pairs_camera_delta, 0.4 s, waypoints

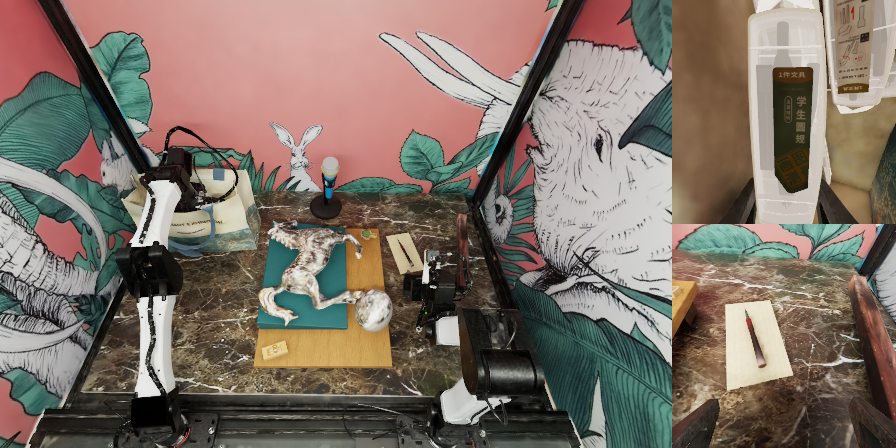R 257 142 963, 8 -39 92, 100 -1 -9, 93. L -434 -50 1053, -12 27 96, -13 95 -28, 40. Camera 900, 1 -64 -77

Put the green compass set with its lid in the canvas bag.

R: position x=+0 y=+0 z=+0 | L: position x=-1 y=-1 z=-1 rotation rx=-0.1 ry=+0.1 rz=+0.0 grip=+12
